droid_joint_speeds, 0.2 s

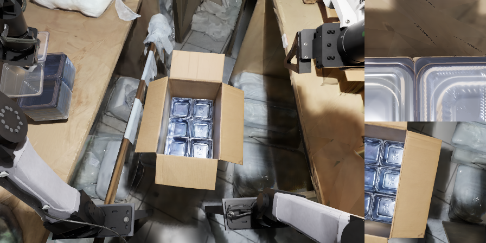R joints -13 77 99 -85 -6 -13, 275 -272 301, 46 2 -89, 2 -100 -1, 92. L joints 15 115 112 -74 -22 -78, 401 400 173, 9 42 -90, 99 5 12, 28. Camera 24 0 588, 41 -3 -91, -4 -100 2

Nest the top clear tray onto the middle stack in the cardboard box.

[0.00, 0.00, 0.00, 0.00, 0.00, 0.00, 0.00, -0.30, -0.24, 0.05, -0.01, 0.01, 0.03, 1.00]
